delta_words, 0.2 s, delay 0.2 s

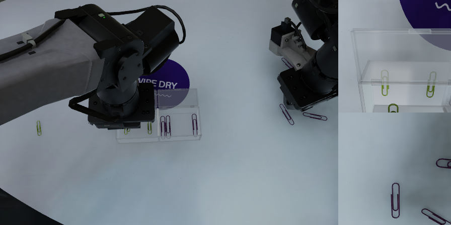R 235 506 220, 0 100 2, 92 -1 40, 24. L -74 515 180, -2 100 -1, 100 2 5, 7. Camera 567, 0 93 36, 100 0 0

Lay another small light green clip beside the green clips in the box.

R right 4 down 39 near 4 tipnear 2 tipright 1 close 1 L right 1 down 20 away 1 tipaway 0 close 4
